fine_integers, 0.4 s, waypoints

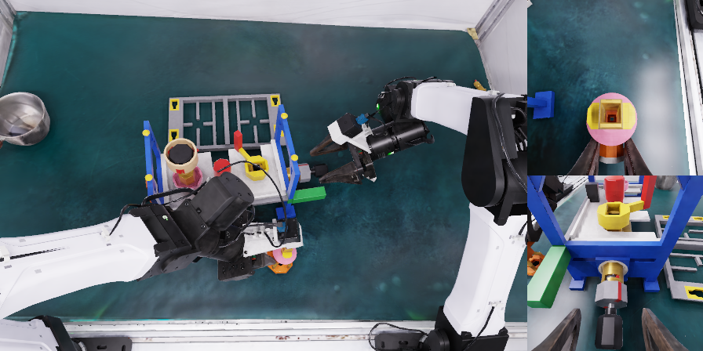R 335 -127 64, -21 90 -39, 98 20 -7, 59. L 162 -20 61, 2 -67 -75, -100 -4 0, 20. Camera -14 21 724, 44 -5 -90, -2 -100 5
33491,-12687,6441,-13480,-15658,-8067,5868,16246,-2032,6113,18365,-17641,6991,2032

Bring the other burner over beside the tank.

33494,-12670,6451,-13484,-15665,-8054,5916,15491,-2835,6693,17646,-17573,7252,0
